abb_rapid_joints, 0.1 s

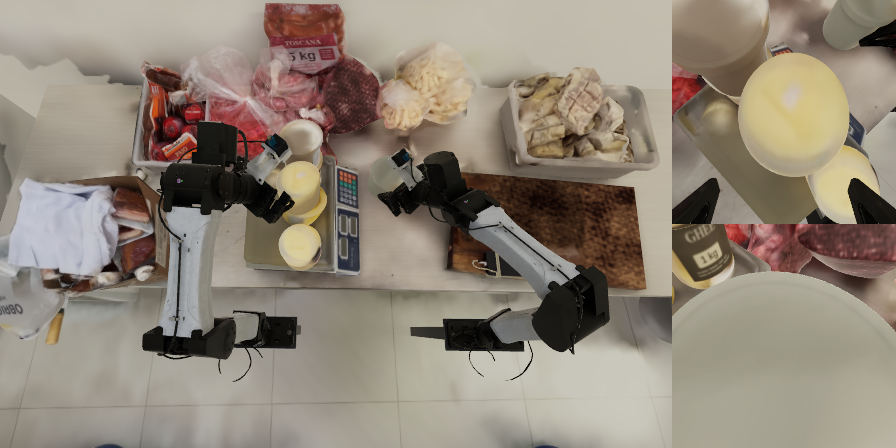R joints 30 93 68 -21 -14 -8, 370 -54 172, 47 54 -69, 70 -71 -8, 93. L joints -4 85 103 -86 21 32, 295 230 308, 33 -38 -87, -66 -75 7, 95. Camera 16 89 954, 30 1 -95, 1 -100 -1
T_ROB_R: MoveAbsJ [29.6,93.0,67.8,-20.6,-13.9,-8.0], vmax, fine, tool0;
T_ROB_R: g_MoveTo 93.0;
T_ROB_L: MoveAbsJ [-3.8,85.0,102.7,-85.6,20.6,32.2], vmax, fine, tool0;
T_ROB_L: g_MoveTo 94.6;

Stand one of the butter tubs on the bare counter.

T_ROB_R: MoveAbsJ [24.9,101.8,65.2,-3.9,-7.4,-4.4], vmax, fine, tool0;
T_ROB_R: g_MoveTo 77.7;
T_ROB_L: MoveAbsJ [-4.1,85.0,102.5,-85.5,22.5,32.8], vmax, fine, tool0;
